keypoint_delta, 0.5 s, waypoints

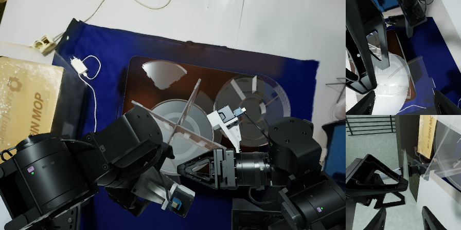R 28 485 -23, -96 28 -2, 28 96 -7, 51. L -26 494 -34, 49 86 -15, -44 9 -89, 82. Camera 835, 0 99 16, 100 0 0

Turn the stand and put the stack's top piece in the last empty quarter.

R500496500502502500498494504 L519489499516499514507490504
